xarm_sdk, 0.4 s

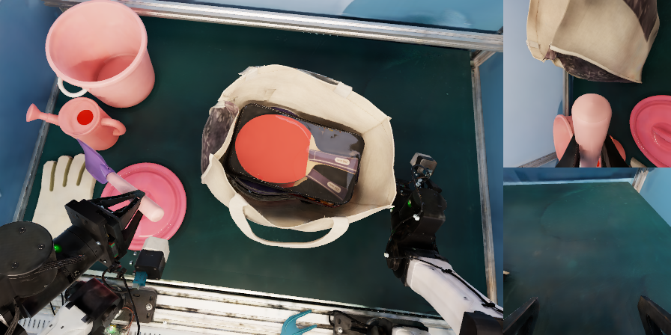R 368 -334 58, 85 -16 -49, -16 -99 3, 97. L 203 189 298, 73 -43 -54, -59 0 -80, 19. Camera 150 7 803, 25 2 -97, 11 -99 1
right.set_servo_cartesian([368.3, -334.3, 57.6, 176.4, -60.3, -6.2])
right.set_gripper_position(846)
left.set_servo_cartesian([203.3, 188.8, 297.9, -123.6, -14.9, -110.8])
left.set_gripper_position(170)

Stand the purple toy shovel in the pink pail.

right.set_servo_cartesian([368.4, -334.4, 57.9, 176.4, -60.3, -6.3])
left.set_servo_cartesian([269.0, 208.4, 354.7, -113.1, -27.6, -104.7])
left.set_gripper_position(0)
